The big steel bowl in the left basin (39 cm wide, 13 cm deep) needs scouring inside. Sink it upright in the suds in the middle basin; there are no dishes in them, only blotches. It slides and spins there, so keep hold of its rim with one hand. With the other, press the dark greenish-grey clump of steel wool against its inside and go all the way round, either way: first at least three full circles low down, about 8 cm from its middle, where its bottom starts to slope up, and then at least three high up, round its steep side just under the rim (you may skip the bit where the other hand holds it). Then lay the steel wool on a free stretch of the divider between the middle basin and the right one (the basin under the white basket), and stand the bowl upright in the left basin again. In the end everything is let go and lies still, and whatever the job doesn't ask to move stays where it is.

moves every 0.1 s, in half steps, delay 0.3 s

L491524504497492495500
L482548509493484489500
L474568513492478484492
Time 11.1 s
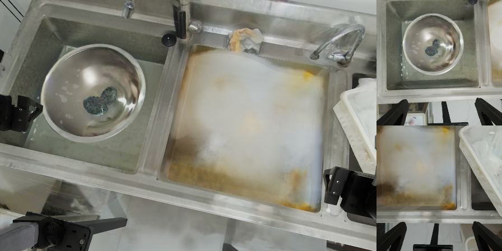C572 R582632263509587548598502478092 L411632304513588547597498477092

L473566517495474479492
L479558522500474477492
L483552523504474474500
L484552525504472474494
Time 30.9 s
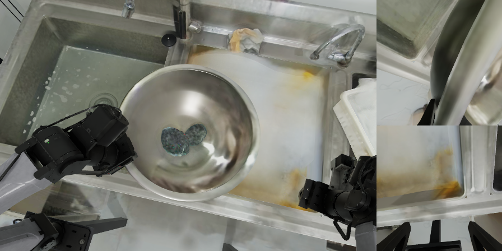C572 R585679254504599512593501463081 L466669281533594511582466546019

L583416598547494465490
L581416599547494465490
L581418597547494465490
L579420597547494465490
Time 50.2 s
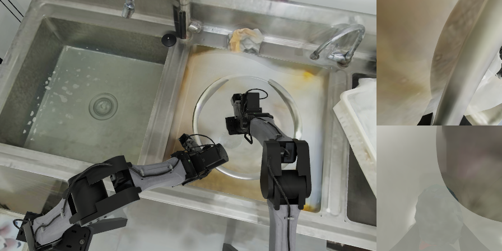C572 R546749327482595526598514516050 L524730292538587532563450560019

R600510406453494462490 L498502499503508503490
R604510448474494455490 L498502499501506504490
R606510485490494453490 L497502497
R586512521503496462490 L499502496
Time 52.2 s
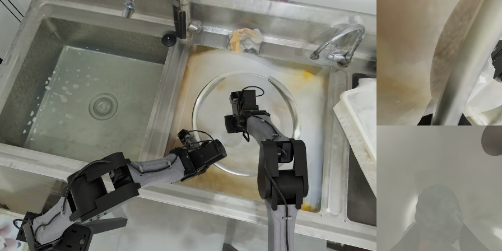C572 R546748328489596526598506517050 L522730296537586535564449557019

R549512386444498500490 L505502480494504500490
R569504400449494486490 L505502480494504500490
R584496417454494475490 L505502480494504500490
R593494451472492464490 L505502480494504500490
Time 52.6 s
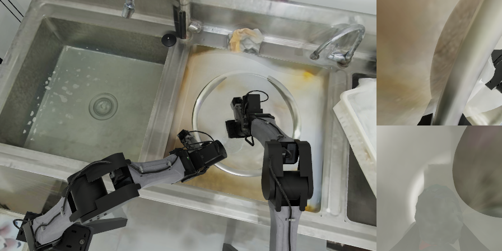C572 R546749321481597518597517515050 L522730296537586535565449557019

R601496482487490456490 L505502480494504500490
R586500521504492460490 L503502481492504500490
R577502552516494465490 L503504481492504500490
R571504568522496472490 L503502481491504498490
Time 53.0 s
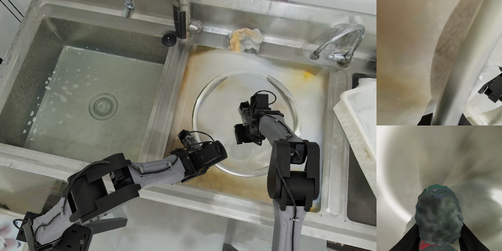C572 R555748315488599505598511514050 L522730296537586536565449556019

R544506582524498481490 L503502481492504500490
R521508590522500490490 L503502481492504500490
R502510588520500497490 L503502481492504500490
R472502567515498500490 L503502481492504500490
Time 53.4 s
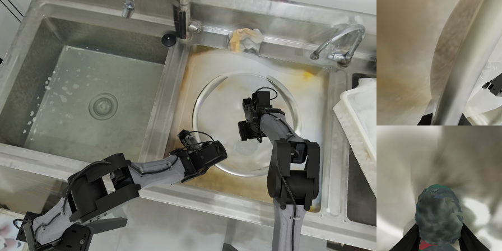C572 R561748321499599511598499518050 L522730296537586536565449556019

R447496543512498505490 L503502481494504500490
R425490528508498506490 L504502483494504500490
R416490501505498511490 L504504483494504500490
R416494478503498518490 L504502483494504500490
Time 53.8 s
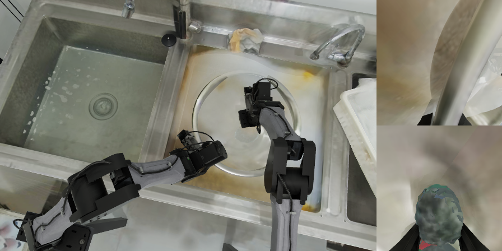C572 R561748333501598522598496517050 L522730296537586536565449557019

R425496457499500521490 L504502483494504500490
R438498437492500527490 L504502483494506500490
R445508423485498529490 L504502483494506500490
R454516409479498530490 L504502483494506500490
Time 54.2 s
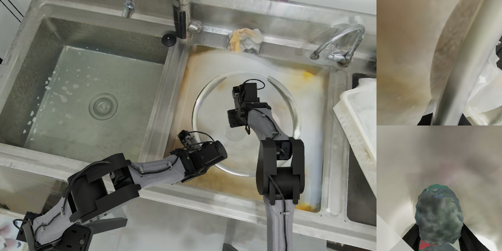C572 R551748334497597525598498518050 L522730296537586535564449557019

R478518396466498527490 L504502483494506500490
R501522384455498524490 L504502483494506500490
R538516389449498509490 L504502483494506500490
R562508389445498495490 L504502483494506500490
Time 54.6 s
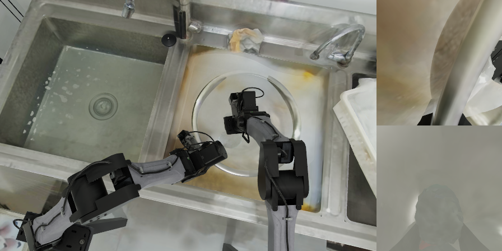C572 R545748327487596525598509517050 L522730296537586535564449557019

R572502395445496485490 L504502484494506500490
R585496422458494472490 L504502484494506500490
R595494453472492462490 L502502485494506500490
R595496492491490457490 L504502484496506499490
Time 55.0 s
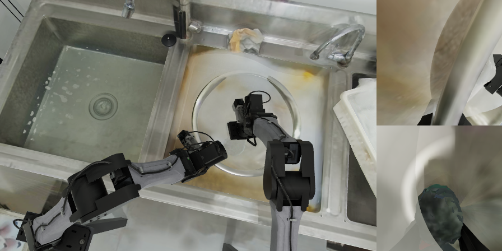C572 R548748319481597513597517515050 L522730296537586535564449557019

R593500526506490457490 L502502485496506499490
R576506553516494467490 L504502484494506500490
R559510578525496477490 L502502485494506500490
R546510591529498484490 L502502485496506499490
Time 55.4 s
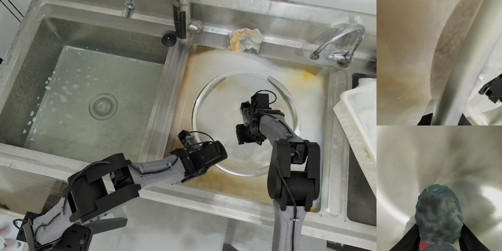C572 R557748315493600505599506516050 L522730296537586535564449557019

R517508591525498492490 L502502485496506499490
R490506581520498497490 L502502485494506500490
R469506574515498500490 L502502485494506500490
R447498551514498505490 L502502485496506499490
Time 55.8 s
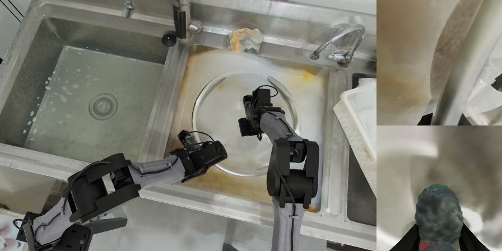C572 R562748325500599515598497518050 L522730296537586535564449557019

R425488528510498508490 L502502485496506499490
R415478522515498511490 L502502485496506501490
R408482505511498520490 L502502485496506501490
R403480492509500529490 L502502485496506501490
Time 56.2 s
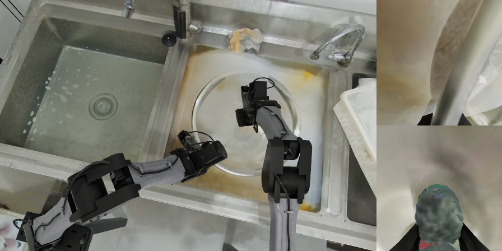C572 R558748335500597523598496518050 L522730296537586535564449558019

R391476487507498535490 L502502485496508501490
R391484470500496541490 L502502485496508501490
R397492454493496543490 L502502485496506501490
R422496429480496544490 L503502487496506501490
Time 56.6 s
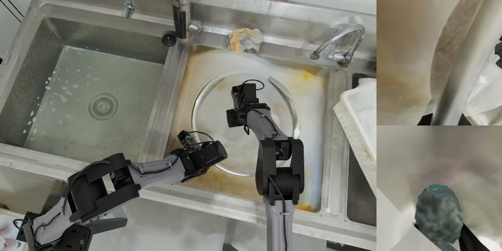C572 R548748334495596527599501517050 L522730296537586535564449558019

R431498408470496545490 L503502487496508501490
R447500390459496541490 L503502487496508501490
R462500376449494536490 L503502487496508501490
R485498361440490526490 L503502487498508500490
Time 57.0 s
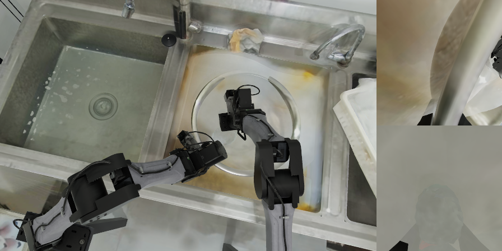C572 R539747330480594527597516517050 L522730295537586535563449558019

R504496346432486515490 L503502487498508500490
R514494346432484507490 L503502487498508500490
R537488354437482496490 L503502487498508500490
R554482366440480484490 L503502487496506501490
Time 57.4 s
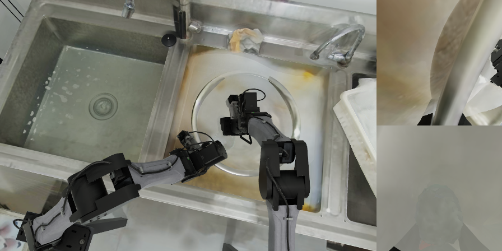C572 R538747323468593519595530513050 L522730295537586535563449558019

R567476382447482479490 L501502489498506500490
R584474400457482468490 L501502489498506500490
R602476416465484459490 L499502496
R616474443475484453490 L495502503
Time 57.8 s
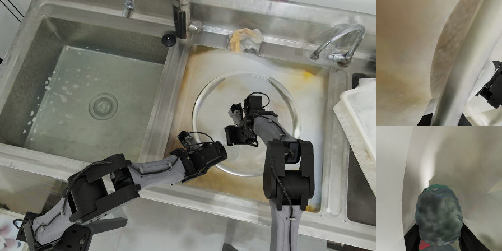C572 R542747311468595499594532512050 L523730295537586535564449558019

R624472462484484446490 L493502506
R626470484494486446490 L493502506
R628470500503488446490 L493502506
R620476525512490451490 L493502506
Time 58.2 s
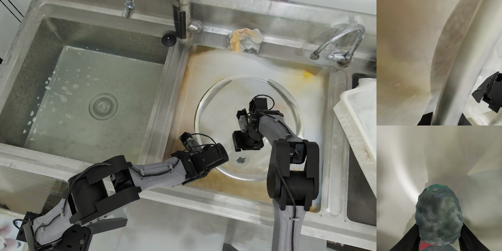C572 R552748304481598489597520513050 L524730293538587533566450556019

R610480550522492455490 L493502506
R608484567528494458490 L493502506
R607484594537498460490 L493502506
R604484624546500461490 L493502506
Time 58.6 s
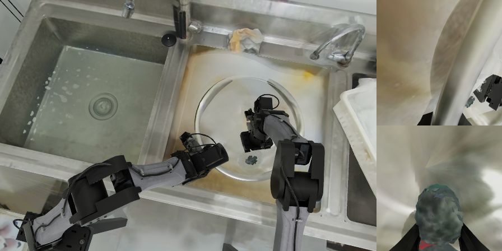C572 R562747305498599489598504519050 L524730293538587533566450555019

R599482621546502463490 L495502503
R598480615544506464490 L495502503
R578490594536506472490 L495502503
R547498556520502480490 L495502503
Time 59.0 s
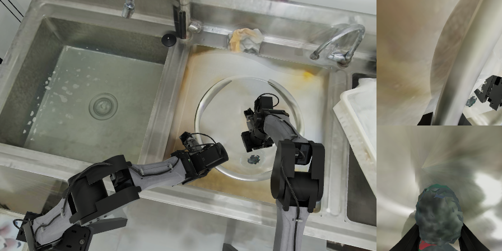C572 R565747309503600494597498524050 L524730293538587532566450556019

R528496559517500485490 L495502503
R519492559519500487490 L494502501
R513490561519500487490 L496502501
R509492549515498488490 L496502501
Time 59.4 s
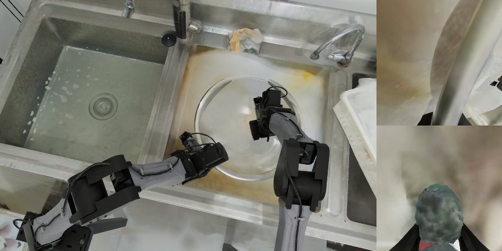C572 R574747321513599511597485519050 L524730293538587532566450556019

R510492547514500488490 L496502501
R511490545514500490490 L496502499
R515490544514502490490 L496502499
R518490545516502490490
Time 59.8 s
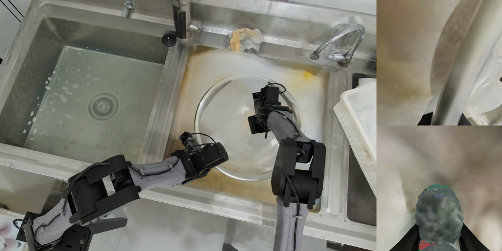C572 R573747327514597517597483519050 L524730293538587532566450556019

R516488547516502490490 L496502499
R517488549518504489490 L496502499
R518488547518504489490 L496502499
R523490542516504490490 L496502499
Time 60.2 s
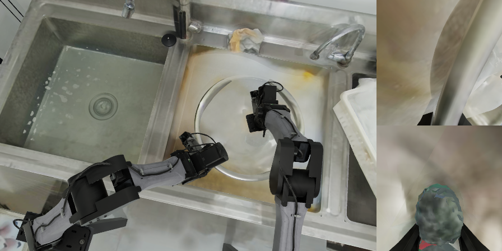C572 R572747329514597519596482520050 L524730293538587532566450556019

R525488539514506490490 L498502499
R524490537514506490490
R500500500500500500490
R500500500 L496502501
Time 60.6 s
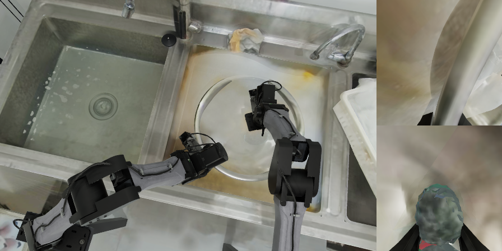C572 R571747330514597520596482520049 L524730293538586532566450556019

L496502501
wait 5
R493500529510500499490
R481498556521502501490
R472496584531502500490
R465494606541502500490
R449490606542500510490
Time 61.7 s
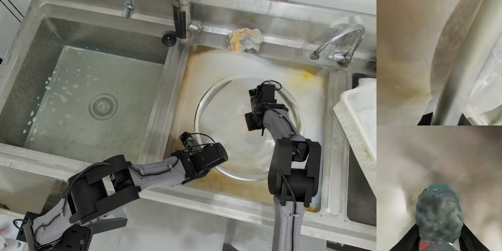C572 R571747331514597521596482520049 L524730293538586532566450556019

R438486594540500519490 L503502495
R425488579533498525490 L503502495
R404478570529496532490 L504502493500506502490
R386470562524492537490 L506502492500508502490
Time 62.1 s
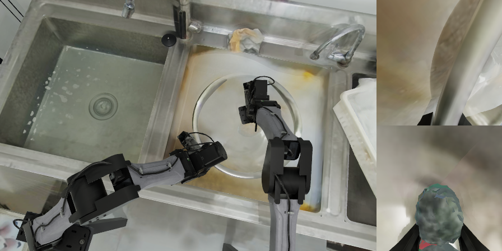C572 R565746339513594530596481518049 L523730294537586534564450558019

R373466553519490541490 L510502489500510502490
R376476524510490539490 L509502487500510502490
R389488495501492537490 L510502489500510502490
R399496478495494536490 L509502487500510502490
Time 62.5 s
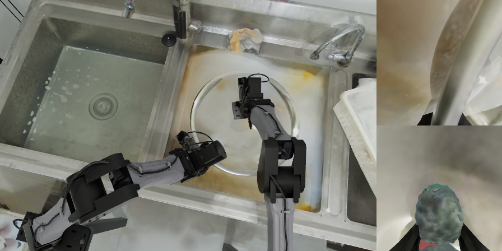C572 R555744345504593537598490516049 L522730295536587535563450560019

R402504455489492538490 L510502489500510502490
R397506436486488541490 L510502489500510502490
R390510419480484542490 L510502489500512502490
R405506411477484539490 L510502489500512502490
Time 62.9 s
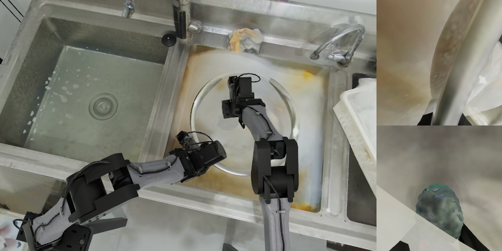C572 R545744345493592538599502514049 L522730295536587535562450560019

R416504400471486539490 L509502487500512502490
R427508385464486536490 L509502487500512502490
R449512375456486530490 L509502487500512502490
R471514365451486525490 L510502489500512502490
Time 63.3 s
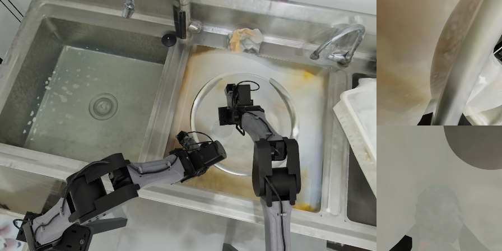C572 R538746337480592533598516514049 L522730295536587535562450560019

R488514358445486520490 L510502489500510502490
R511508349439486512490 L510502489500510502490
R523504339433482505490 L510502489500510502490
R527498340432480501490 L510502489500510502490
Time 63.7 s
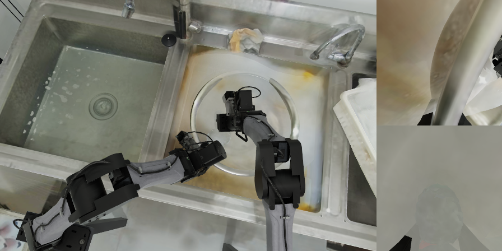C572 R535747329470592526595527514049 L522730295536587535562450560019

R544492350436478492490 L510502489500510502490
R562484362440478482490 L510502489500510502490
R570482377446482477490 L510502489500510502490
R587482395454482466490 L510502489500510502490
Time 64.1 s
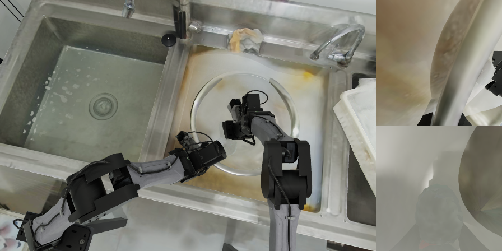C572 R540748317467594509594532511049 L522730295536587535562450560019

R605480409462482456490 L508502492500508500490
R617476433473484449490 L504502499
R624474454484484444490
R626474478494486446490
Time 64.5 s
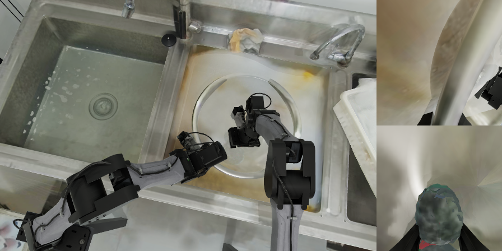C572 R546748308473596493595527512049 L522730294537587533565450557019

R627476496503488448490
R616480526513490453490 L501502504
R612486552522492457490 L501502504
R617488571528496456490 L499502504
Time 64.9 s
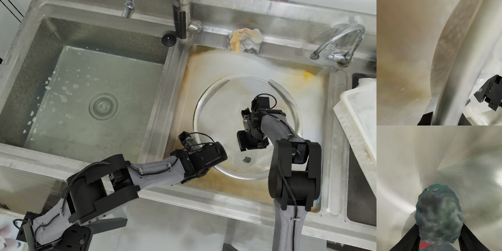C572 R559748305493599490598509516049 L523730293538587532566450556019

R615488601539498457490 L499502504
R612484599539502457490 L499502504
R609482596539504459490 L499502504
R585492590535506468490
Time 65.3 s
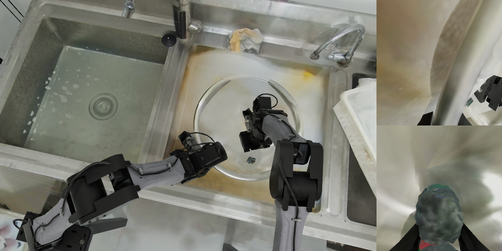C572 R562747305498599490597504522049 L523730293538587532567450556019

R550502582528500478490 L499502504
R522498593529498484490
R505492600531496486490
R494488599534496487490
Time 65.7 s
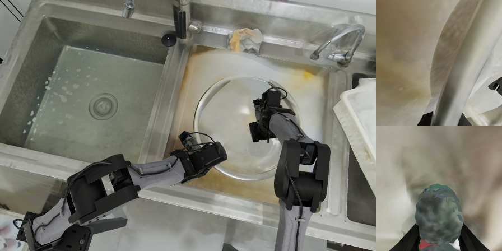C572 R574746319512599508597487518049 L523730293538587532567450556019

R478482599535496491490
R469474605543498497490
R462468609546500501490
R444468603544500511490
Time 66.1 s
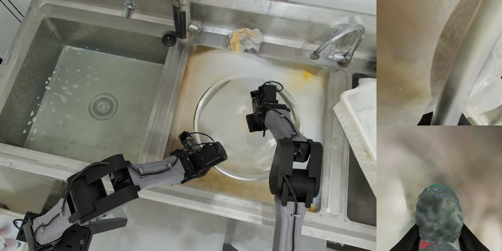C572 R571747329514597518597482519049 L523730293538587532566450556019

R430472588534498520490
R416472582530496527490
R402470569525494533490
R391470551518494537490
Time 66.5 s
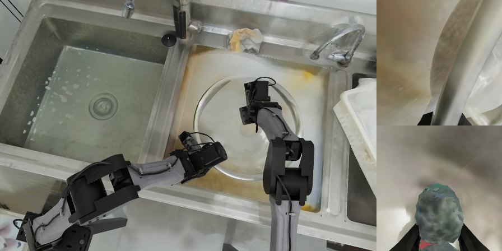C572 R565745339513594531597481517049 L523730293538587532566450556019

R386468538512492538490
R374470518509490541490
R368476499505488542490
R379486479500490539490
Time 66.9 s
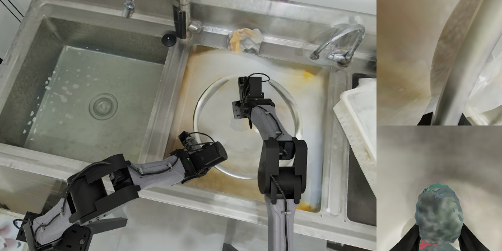C572 R556743344504593536598490515049 L523730294537587533565450557019

R390492458494488541490
R390494440488486540490
R391494431484484541490
R411496418477486539490
